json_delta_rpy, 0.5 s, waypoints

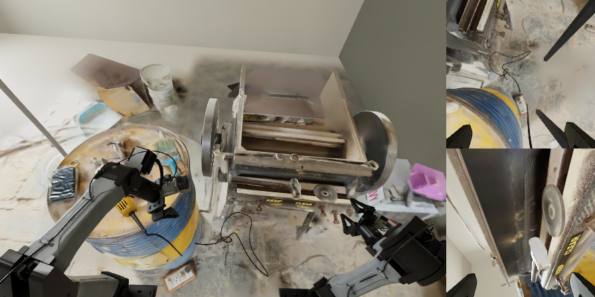R 309 -514 44, 93 23 -27, -29 6 -95, 91. L 252 151 180, 9 -55 -83, -98 -19 2, 91. Camera -60 4 838, 64 -1 -77, 2 -100 3

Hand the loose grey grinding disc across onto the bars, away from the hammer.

{"right": {"position": {"x": -0.2, "y": 0.6, "z": 9.3}, "rotation": {"roll": -1.3, "pitch": -2.2, "yaw": 1.8}, "grip": 1.00}, "left": {"position": {"x": -0.1, "y": 0.0, "z": -0.1}, "rotation": {"roll": 0.0, "pitch": 0.1, "yaw": 0.0}, "grip": 1.00}}
